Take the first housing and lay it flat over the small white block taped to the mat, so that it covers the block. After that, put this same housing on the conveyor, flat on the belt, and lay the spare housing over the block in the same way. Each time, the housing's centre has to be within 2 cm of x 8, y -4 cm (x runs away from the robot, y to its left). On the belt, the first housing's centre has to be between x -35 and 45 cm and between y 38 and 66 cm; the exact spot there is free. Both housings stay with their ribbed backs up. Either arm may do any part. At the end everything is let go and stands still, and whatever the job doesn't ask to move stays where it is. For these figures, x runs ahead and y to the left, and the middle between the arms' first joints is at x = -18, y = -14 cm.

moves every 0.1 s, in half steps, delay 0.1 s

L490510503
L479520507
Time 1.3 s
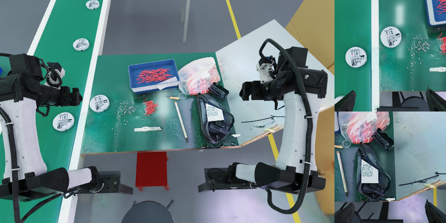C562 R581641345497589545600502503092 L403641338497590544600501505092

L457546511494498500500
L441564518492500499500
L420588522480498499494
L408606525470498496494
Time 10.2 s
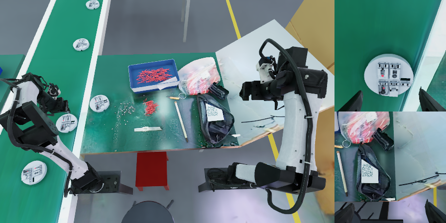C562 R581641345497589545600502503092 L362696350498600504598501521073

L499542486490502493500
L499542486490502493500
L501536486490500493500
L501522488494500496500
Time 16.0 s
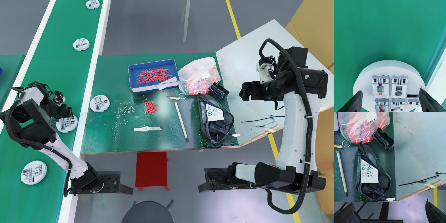C562 R581641345497589545600502503092 L362709347501600500598499519073

hold
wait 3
L500504500
L500508500498500500500
L500506498
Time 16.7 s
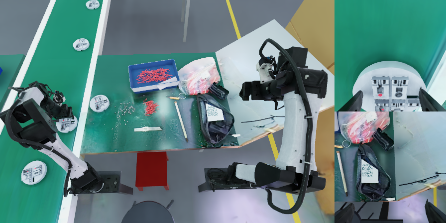C562 R581641345497589545600502503092 L362709347501600500598499519073

hold
hold
hold
L498502498498500500460
L498502498498500500460
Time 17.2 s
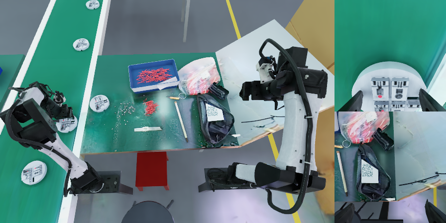C562 R581641345497589545600502503092 L362710347501600500598499519063

L500502500498500500479
L502502500500500500489
L500502500500500500489
L500502500500500500489
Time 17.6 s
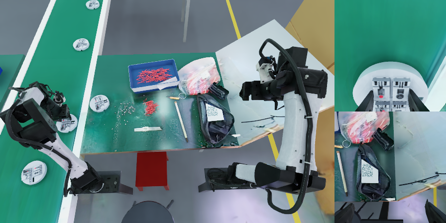C562 R581641345497589545600502503092 L362710347501600499598499519044

L493486508504500502490
L487470517510500507490
L485438519510500507490
L485406519510500507490
L505392518510500507490
L529396514510500507490
L578410506510500507490
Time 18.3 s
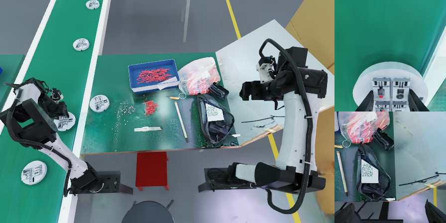C562 R581641345497589545600502503092 L363703347503600497598498519044

L614416508512500507490
L645434496510500505490
L658456483506496502490
L660470482506492500490
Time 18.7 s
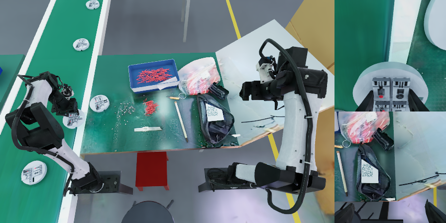C562 R581641345497589545600502503092 L382696347502600496599499515043

L657472485508490503490
L655470489510488503490
L653470493512486503490
L653472493512484501490
